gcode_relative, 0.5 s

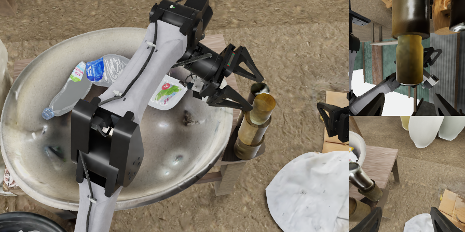R 359 -318 234, 82 27 -50, 33 -94 2, 70. L 342 -116 305, -36 -85 -38, 92 -39 0, 69. Camera -2 20 863, 46 3 -89, 2 -100 -2

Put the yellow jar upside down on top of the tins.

T1 G91 G1 X0.0 Y0.0 Z0.0 A0.0 B0.0 C0.0 S70.5
T2 G91 G1 X-0.3 Y0.2 Z0.3 A0.0 B0.0 C0.0 S69.2
